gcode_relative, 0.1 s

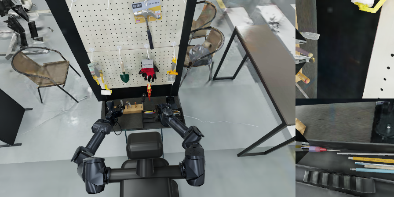R 585 -109 109, 37 23 -90, -91 -8 -39, 4. L 615 179 172, 83 -34 -44, -23 -93 27, 27. Camera -159 -25 1448, 55 -1 -84, -6 -100 -3

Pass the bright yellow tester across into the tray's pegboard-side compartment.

T1 G91 G1 X1.9 Y-2.0 Z-4.8 A-1.4 B0.5 C0.1 S0.0
T2 G91 G1 X5.2 Y4.2 Z-3.2 A1.8 B-0.2 C0.0 S28.3
